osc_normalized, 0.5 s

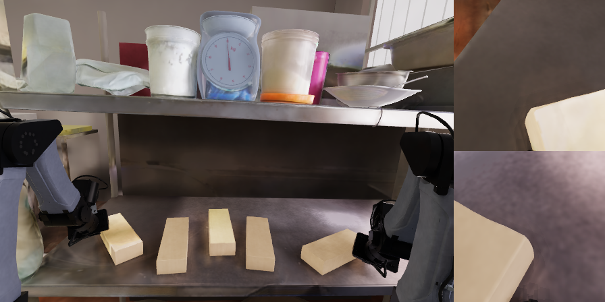R 317 -469 18, 68 -36 -64, -55 -82 -13, 0. L 431 391 30, 76 22 -62, 37 -92 13, 0. Camera -235 0 441, 98 -5 -20, -4 -100 4

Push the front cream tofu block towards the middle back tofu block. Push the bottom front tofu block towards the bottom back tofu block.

[0.281, 0.132, 0.005, 0.003, -0.008, 0.248, 1.00, 0.128, -0.160, 0.005, -0.005, -0.017, -0.187, 1.00]
